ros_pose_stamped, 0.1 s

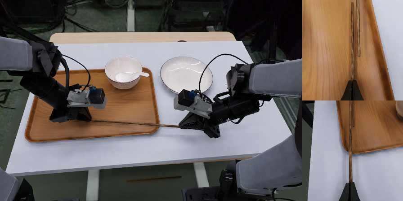R 198 -151 40, 11 71 -70, 99 -15 0, 4. L 249 117 24, -8 -50 -86, -99 17 -1, 4. Camera -84 -6 550, 59 -10 -80, -10 -99 5
right_pose: {position: {x: 0.1982, y: -0.1505, z: 0.0398}, orientation: {x: -0.700, y: -0.599, z: -0.293, w: 0.254}}
right_gripper: {position: 0.0045}
left_pose: {position: {x: 0.2487, y: 0.1173, z: 0.0236}, orientation: {x: 0.622, y: -0.738, z: 0.172, w: 0.197}}
left_gripper: {position: 0.0041}

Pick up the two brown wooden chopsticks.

right_pose: {position: {x: 0.1984, y: -0.1494, z: 0.0388}, orientation: {x: -0.701, y: -0.599, z: -0.290, w: 0.256}}
right_gripper: {position: 0.0000}
left_pose: {position: {x: 0.2487, y: 0.1176, z: 0.0235}, orientation: {x: 0.623, y: -0.738, z: 0.171, w: 0.197}}
left_gripper: {position: 0.0000}
